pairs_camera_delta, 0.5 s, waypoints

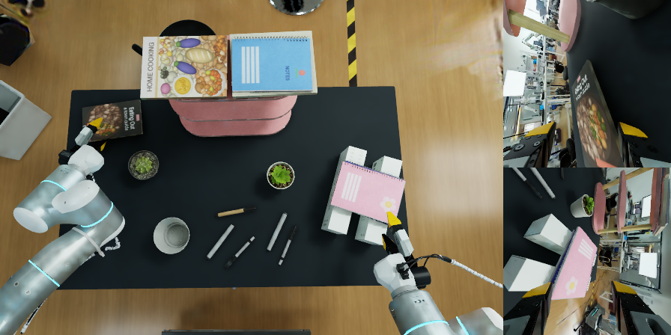R 378 163 968, -15 -65 75, -12 -74 -67, 89. L -518 -126 1200, 28 -66 70, -17 68 71, 89. Camera 1207, 0 -18 -98

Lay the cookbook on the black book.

R: position x=+0 y=+0 z=+0 rotation rx=+0.1 ry=+0.0 rz=+0.0 grip=+1 | L: position x=-6 y=+27 z=-23 rotation rx=-3.1 ry=-2.1 rz=+1.3 grip=+1
